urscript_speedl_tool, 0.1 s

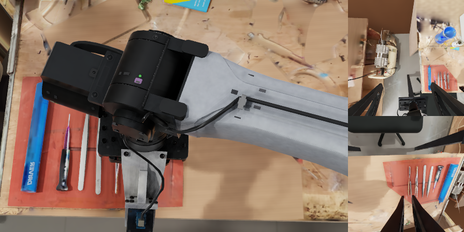R -84 617 149, -16 99 -3, -99 -16 4, 17. L -429 395 281, 1 88 48, 100 0 -3, 95. Camera 702, -6 95 30, 100 7 0

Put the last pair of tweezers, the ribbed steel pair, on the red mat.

speedl(in_tool([-0.003, -0.085, -0.018, 0.02, 0.00, 0.02]), a=5) # right
rq_move(99) # right
speedl(in_tool([0.000, 0.000, 0.000, 0.00, 0.00, 0.00]), a=5) # left
rq_move(0) # left
